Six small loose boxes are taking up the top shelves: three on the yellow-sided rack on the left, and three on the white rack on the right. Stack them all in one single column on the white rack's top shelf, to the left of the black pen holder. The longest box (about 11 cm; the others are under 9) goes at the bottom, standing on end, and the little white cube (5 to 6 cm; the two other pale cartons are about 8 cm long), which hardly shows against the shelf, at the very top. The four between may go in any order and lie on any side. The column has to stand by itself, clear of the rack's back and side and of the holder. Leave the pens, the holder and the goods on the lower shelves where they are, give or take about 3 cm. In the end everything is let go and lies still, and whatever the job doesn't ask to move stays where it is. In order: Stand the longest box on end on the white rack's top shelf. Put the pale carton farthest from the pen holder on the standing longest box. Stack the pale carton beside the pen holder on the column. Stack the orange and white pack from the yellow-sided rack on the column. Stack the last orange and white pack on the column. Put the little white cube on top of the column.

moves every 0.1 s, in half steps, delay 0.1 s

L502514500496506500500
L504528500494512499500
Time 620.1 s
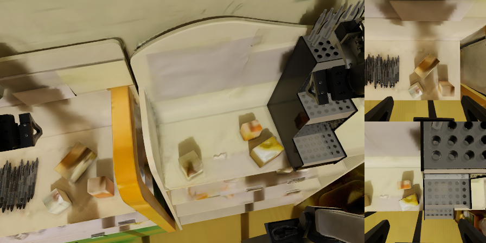C562 R582612334494587548599498517092 L406616306493589545598498518092

L506552501488522499500
L508562503484532500500
L512574505480542502500
L511582507475550503500
L511594507471556509500
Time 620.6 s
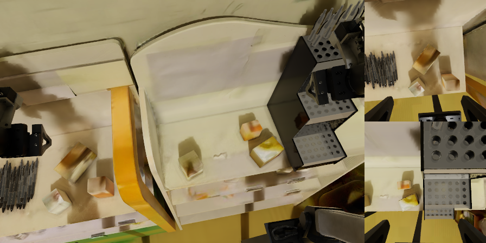C562 R582612334494587548599498517092 L406627305499594534600499506092

L512596505470560513500
L510596505470560517500
L501594506471560523500
L493588511471554525500
L490584517473550527500
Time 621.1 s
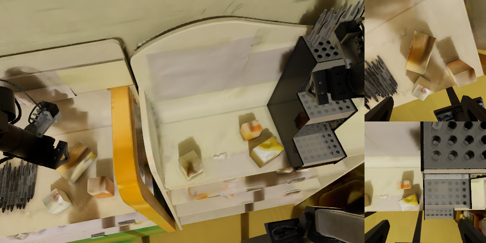C562 R582612334494587548599498517092 L409647305502599514596501472092

L485574527475542527500
L483570530475536526500
L479564528478526522500
L478562522480520518500
L481548508487514513500
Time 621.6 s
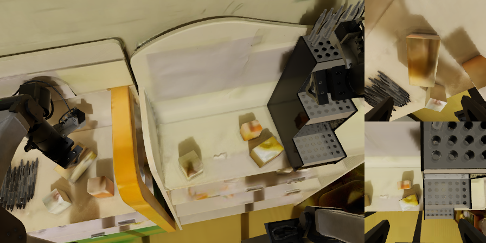C562 R582612334494587548599498517092 L407663312491600498586507450092

L486540499491510509500
L491526491491508505500
L495516491491506505500
L497510492492504503500
L497508490492504503500
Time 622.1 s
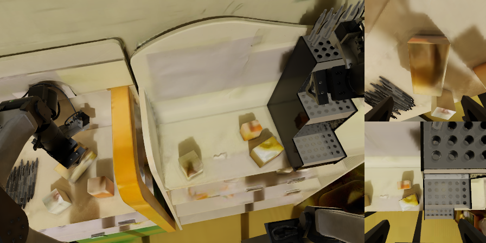C562 R582612334494587548599498517092 L406667313488599498585509448092

L497508490492504503500
L499508488492504503500
L499508488492504501500
L499508488492504501500
L499508488492504501500
L499508486490504501500
L499508486490504501500
L499508486490504501500
L499508486490504501500
L499506486490504501500
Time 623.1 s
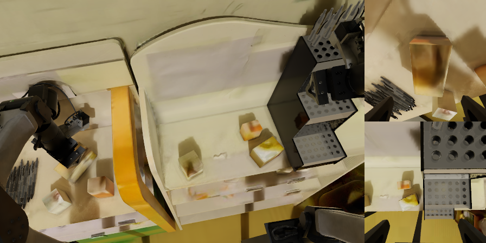C562 R582612334494587548599498517092 L406667313487599498585510448092

L499506486492504501500
L501502486494502501500
L501500486494502501500
L501500488494502501500
L501500488494502501500
L501500488494502501500
L501502488494502499500
L503500488494502499500
L503500488494502499500
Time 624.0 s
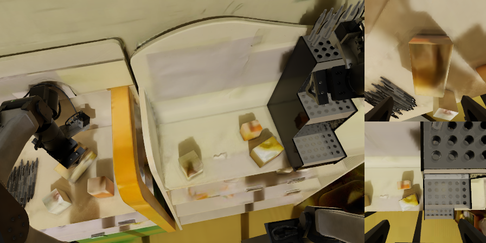C562 R582612334494587548599498517092 L405668313487599497584510446092

L503500488494502499500
L503502488494502499500
L501516486
L499530486
L496552485496498500500
L491566493
L488570501504496502500
L487568509506498503500
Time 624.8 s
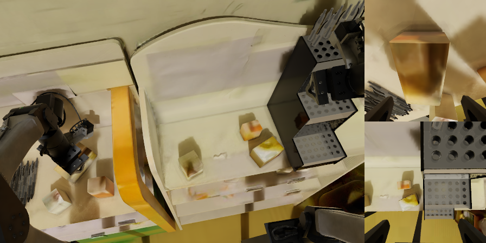C562 R582612334494587548599498517092 L406676309488599493584506446092

L482554514510498503500
L480546516510498503500
L482532514508498503500
L485526512506498503500
L487516505
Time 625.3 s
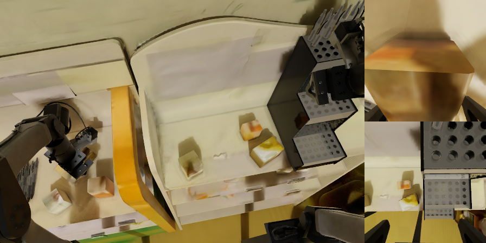C562 R582612334494587548599498517092 L405686310487599495584508446092

L490510499
L491504493500498502460
L493502493498498500460
L493500493498498500465
L495502493498496500475
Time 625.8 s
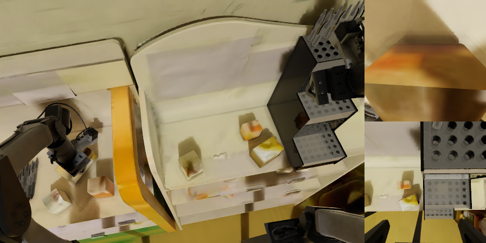C562 R582612334494587548599498517092 L404687310487599496584509446063

L495502493498496500476
L495500493498496500476
L495500493
L495500493
L495500493
L495500493
L495500493
L495500493
L496500496
L498500496
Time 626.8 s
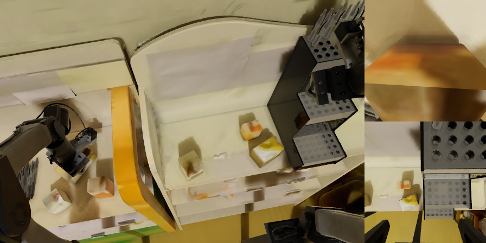C562 R582612334494587548599498517092 L404687310487599495584509447062

L500500496
L500500496
L500500496
L500500496
L500500496
hold
L502500496
L500500496
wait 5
L502484496
L505466494
L513434493502500496490
L519404494507498495490
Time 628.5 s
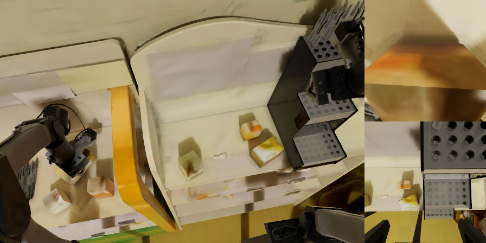C562 R582612334494587548599498517092 L404687308487599492584507447062

L532364503519496492490
L545338511532492487490
L561326509538490482490
L576326504539488476490
L590332506539488472490
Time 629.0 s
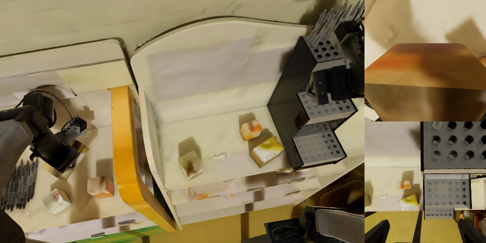C562 R582612334494587548599498517092 L408661308491600504587510452062

L598336508539486470490
L603340513543484470490
L609340518545482471490
L618346525549482471490
L623350531553480471490
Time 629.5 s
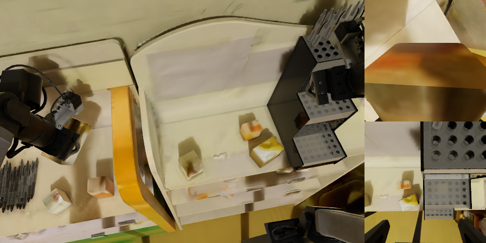C562 R582612334494587548599498517092 L423636310500597523591509460062

L633364538557478472490
L636370545560474470490
L641384557565472473490
L641386573573466474490
L647402588579464472490
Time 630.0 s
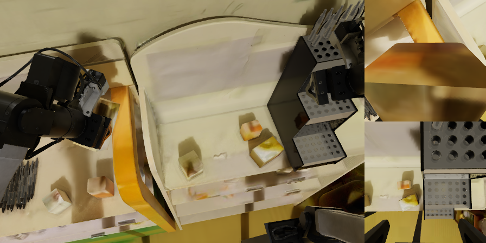C562 R582612334494587548599498517092 L453620314507589545594508468062

L650414599584460471490
L652440605584458469490
L652470605580458470490
L646492600576458470490
L643498596578458466490
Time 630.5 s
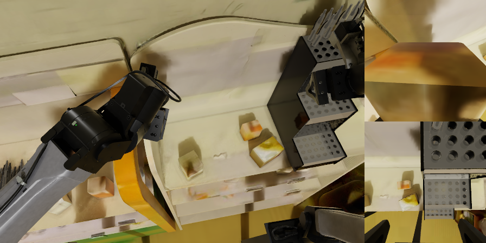C562 R582612334494587548599498517092 L480622324502571570597514482062

L634508587578460464490
L627526576574462464490
L615532569572464463490
L608532562571464461490
L597536553568466463490
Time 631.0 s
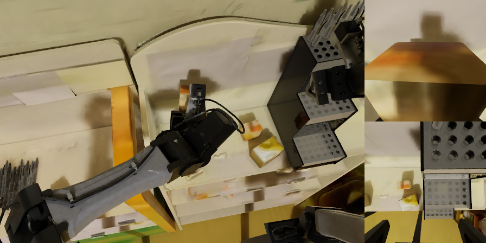C562 R582612334494587548599498517092 L505645337489546588599516504061

L588542544566468465490
L575542534562470466490
L565536527558474468490
L556520522552476467490
L552504520548480469490
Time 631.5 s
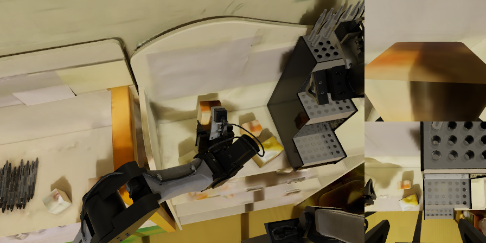C562 R582612334494587548599498517092 L516668342479527594597514517061

L547484515542484468490
L539480508535488472490
L532472503529490475490
L528470503525492476490
L526462501522494478490
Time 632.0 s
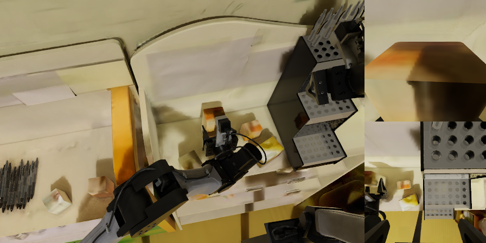C562 R582612334494587548599498517092 L519678345475517595597508524061

L524456499520496480490
L524454499520498482490
L524456499518498482490
L523458496516498484490
L521462496516496484490
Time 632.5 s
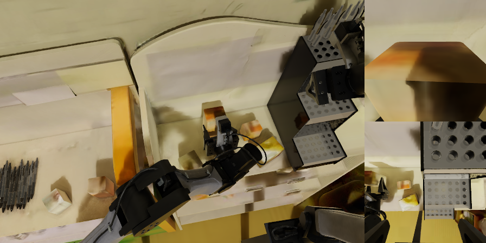C562 R582612334494587548599498517092 L520678345474515596597505525061

L521464496516496484490
L521464496516498484490
L521464496514498483490
L523462496514498483490
L521464496514498485490
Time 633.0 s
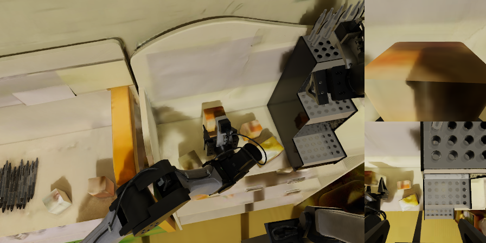C562 R582612334494587548599498517092 L520678345474515595597505526061

L521464496514498485490
L521464496514498485490
L521464496514498485490
L521464496514498485490
L521464496514498485490
L521464496514498483490
L521466496514498485490
L516472500511498487490
L510478501509498489490
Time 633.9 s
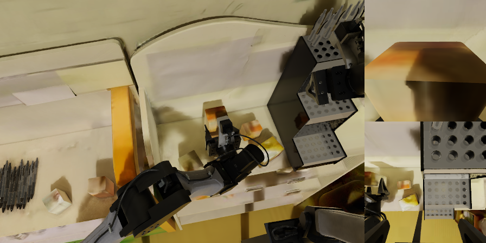C562 R582612334494587548599498517092 L522675344474512596597502526061

L508480503507498489490
L508482503507498491490
L508484503507500491490
L508484503507500491490
L508484501507500491490
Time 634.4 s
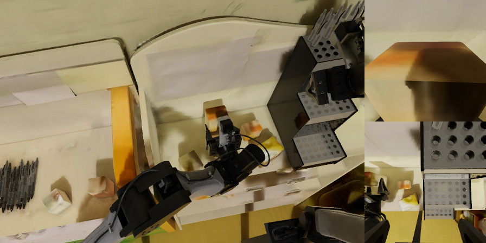C562 R582612334494587548599498517092 L522675345474512596597501526061

L506486501507500491490
L506486501505500492490
L506488501505500492490
L506488501505500492490
L506488501505500492490
L506500499505500494490
L504510498502500498490
L504520496500500500490
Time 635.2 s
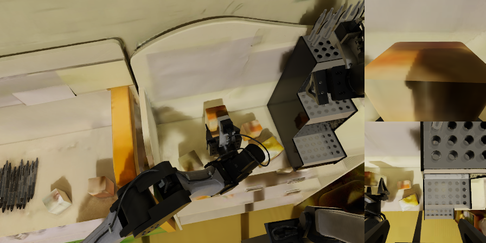C562 R582612334494587548599498517092 L522675345474512596597501526061

L504524496500500502490
L504522496
L506512497502498500490
L506508497
L508506497
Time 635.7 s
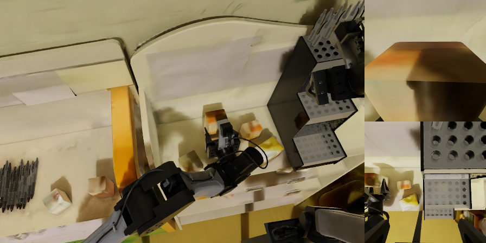C562 R582612334494587548599498517092 L521680344473513596596505526061

L508506499503500494490
L508504499503500494490
L508502499505500494490
L508502501505500492490
L508500501505500492490
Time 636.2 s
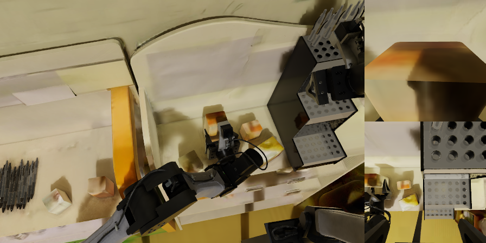C562 R582612334494587548599498517092 L521683344473513595596507526061

L508494501505500490490
L510494501505500490490
L510494501505500490490
L510494501505500492490
L508494501505500492490
L508494501505500492490
L508494501505500490490
L508494501505500492490
L508494501505500492490
L508494501505500490490
L508494501505500492490
L508494501505500492490
L508494501505500492490
L508494501505500490490
L508494501505500490490
L508494501505500492490
L508494501505500492490
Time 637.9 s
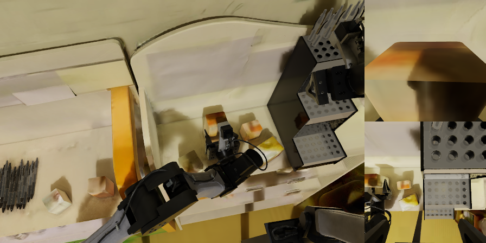C562 R582612334494587548599498517092 L521683344473513595596506526061

L508494501505500492490
L508494501505500492490
L508492501503500492490
L508494499503500494490
L508494499503500494490
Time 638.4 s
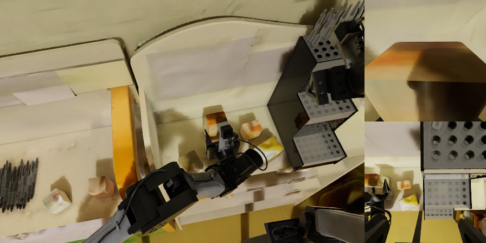C562 R582612334494587548599498517092 L521683344473512595596505527061

L506494499503500494490
L504496498
L504496498
L504496498503500494532
L504496498503500494532
L504496498503500494524
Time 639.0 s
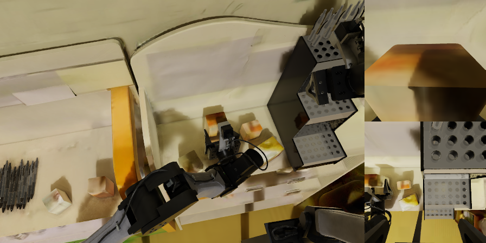C562 R582612334494587548599498517092 L522683344473512595596505527079

L506496499
L506496499
L506496499
L508490485
L511482471
L515470451500500498500
L515458435
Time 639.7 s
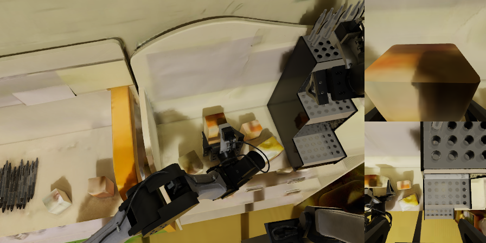C562 R582612334494587548599498517092 L523683342473512596596503526090

L511440433498500502500
L507420438
L493398451496498498500
L482388458492498497500
L464370464484500498500
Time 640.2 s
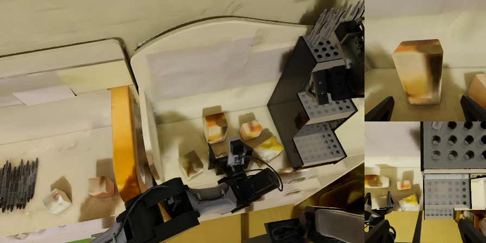C562 R582612334494587548599498517092 L527676329475514596597506524090

L453360465478502498500
L437350465470506497500
L425350464464508496500
R487508493500498500500 L408358462458510496500
R473516487502496500500 L394370460456510495500
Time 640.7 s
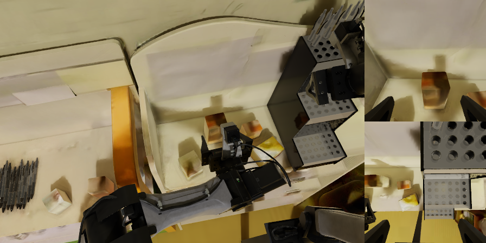C562 R582612334494588548599498517092 L520650324479525594598503521090

R452530475502492500500 L377390461452510497500
R437530467508492501500 L363406463452510499500
R418534459512490501500 L351426460450510501500
R408540458514492503500 L346438451448510500500
R396550457513492505500 L341458445445512502500
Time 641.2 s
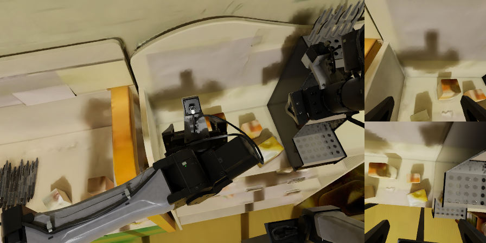C562 R569622327489589544596498528092 L500624319486546588598496517090

R394556460513494507500 L338472438443512502500
R391560462515496508500 L336488434444514500500
R389558464517498510500 L339498427442514498500
R387558466519500514500 L343516421442516496500
R387556466520502516500 L350534416440518494500
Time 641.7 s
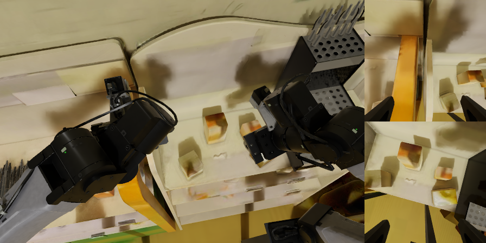C562 R542639312481588542589497546092 L465614312489570571598495520090

R387554468520504518500 L363556411439520491500
R385554468518504520500 L377570408435522487500
R388556474516506520500 L405588409436524481500
R394556477516506520500 L427598412436528477500
R405548486516508520500 L455614415436530473500
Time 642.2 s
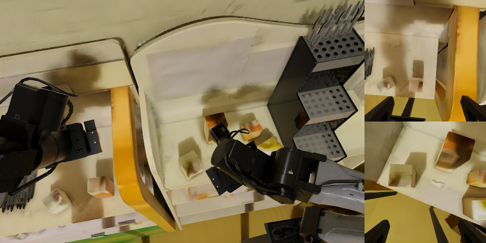C562 R521654301473585546584498554092 L434624301492590542596496526090

R412544491514508520500 L470618418441530470500
R433540503512508515500 L495624429445528470500
R451540511509506511500 L510626441449524470500
R472534517508506505500 L525616454457522473496
R486530517506506501500 L528602467466516476500
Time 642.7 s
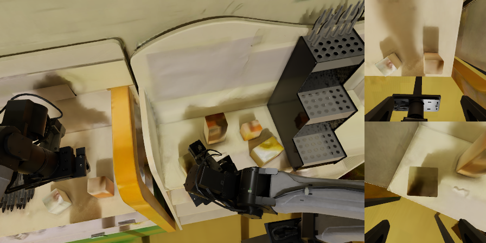C562 R510664299470582548584499554092 L427645291503599510598495521090

R495518513506504501500 L525582489484510480500
R499510510506504501500 L524570501494506483500
R501504508506504501500 L523554510501504486500
R501502508506504501500 L523544514505504487500
R503504508504504498500 L521530508505504487500
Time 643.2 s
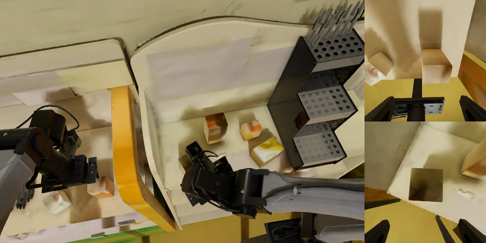C562 R508667299469582549584500554092 L427659291506600500598494518088

R505504509 L520518498503504486500
R505506507 L521512490499504486500
R505504507 L522510484498504486500
R505504507 L522510482495504487500
R505504507504504498500 L520510480495504487500
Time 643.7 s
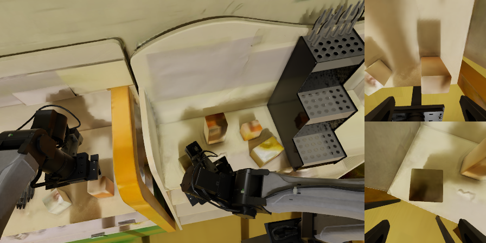C562 R508667299469582549584500554092 L427661294507600504598493518088

R505504507 L520510480495504487500
R505504507 L520510480493502487500
R505504507 L520510478493502487500
R505504507 L520510478493504487500
R505506507 L520510478493504487500
R504504504 L520510478493504487500
R502502502 L520510478493502487500
L520510478493502487500
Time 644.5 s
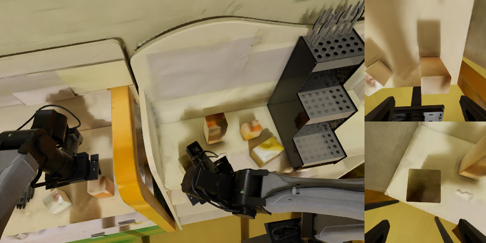C562 R508667300470581550585498553092 L428661294507600504598492518088

L518508482495502489500
L516504484497502490500
L516504484497502490500
L516504484497502490500
L514504483497502492500
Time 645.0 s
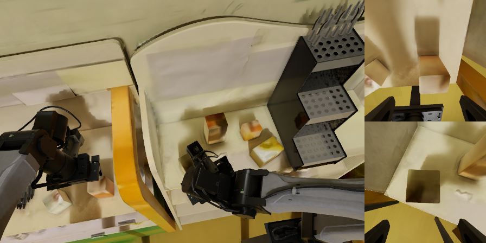C562 R509667300470581551585498552092 L428662293508600504598491518088

L514504483497502492500
L514504485497502492500
L514504485497502492500
L514504485497502492500
L514504485497502492500
L514504485497502492500
L511502487497502492500
L509498491499502494500
L505496492
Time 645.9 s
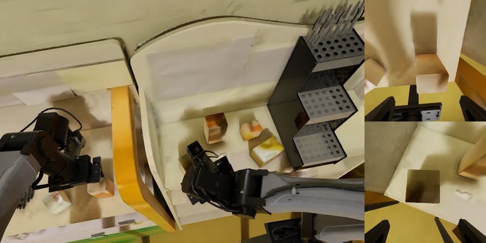C562 R509667300471581551585498552092 L430663292511599502598489518088

L503496492
L501496492
L501496492
R495510508 L501498492
R490520515 L501496492
R481536524500502502500 L501496492
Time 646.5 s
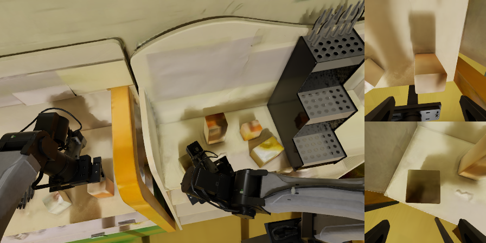C562 R508668301471581551585498552092 L430663292512599502598488517088

R474544533502504502500 L501496494
R466548537 L501496494
R462546540501500506500 L501496494
R462540540503498508500 L501496494
R464534536501496508500 L501496494
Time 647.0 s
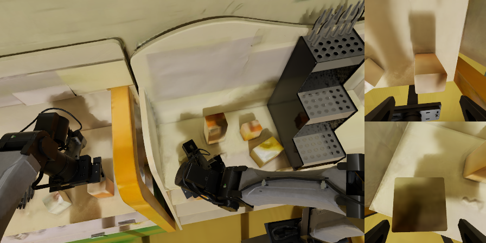C562 R505679307475581553588496548092 L430663292512599502598488517088

R465526526501494508500 L501496494
R467520523499492508500 L501496494
R472512515499492508500 L501498494
R477508512499492506500 L501498494
R483504504500492504500 L501500494
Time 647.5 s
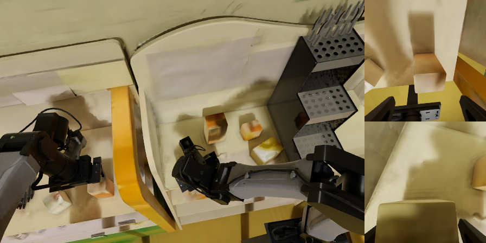C562 R502685312473580554588498547092 L430662292512599503598487517088

R490504501498492500500 L499500494
R496504498496494498460 L499500494
R498506496494494497460 L501500494
R498506496494494497460 L500500496
R498506496496494498475 L500500496
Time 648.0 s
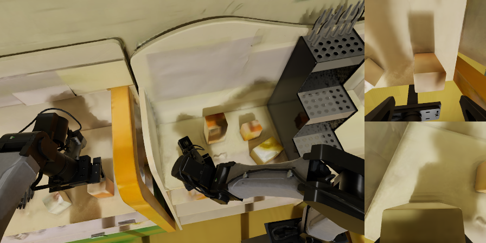C562 R501685313472579554588498547058 L430662292513599503598487517088

R498506498496494498475 L500500496
R498506496496494498476 L500500496
R498506496496494498490 L500500496
R498506498496494498490 L498500496
R498506498496494498490 L500500496
R498506496496494498490
R498506496496494498490
R498506496496494498490
R498506496496494498490
R498506496496494498490
R498506496496494498490
R500506496496496498490
R500506496494496497490
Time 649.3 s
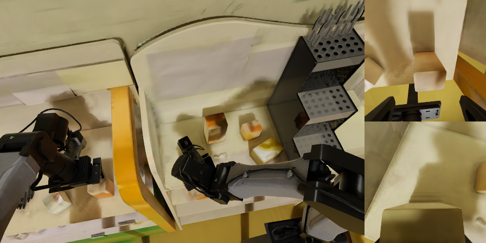C562 R501685313472579554588498548058 L430662291513599502598487517088

R500490496494496497490
R502474496494496497490
R504442496496494496490
R508412499496494496490
R509372507500490500490
R506342519506490505490
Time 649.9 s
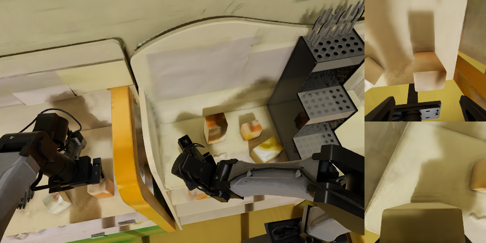C562 R502681312474582552587496550058 L430662291513599502598487517088

R507332529507490507490
R511336531506488503490
R526360539504492498490
R538380544502494498490
R561402555498498498490
